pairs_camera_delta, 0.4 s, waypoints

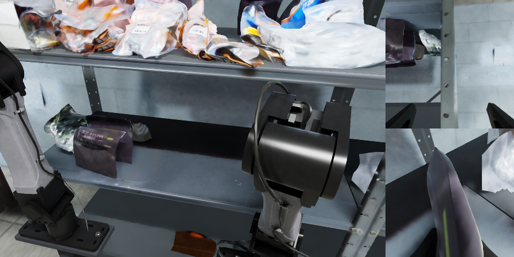R 326 110 699, 65 3 76, 64 51 -57, 37. L -547 -32 649, 18 9 98, -97 -14 20, 92. Camera 531, 0 -86 -51

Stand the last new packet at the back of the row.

R: position x=-4 y=-4 z=-8 rotation rx=-2.2 ry=-0.6 rz=+1.0 grip=-37 | L: rotation rx=+0.1 ry=+0.0 rz=+0.0
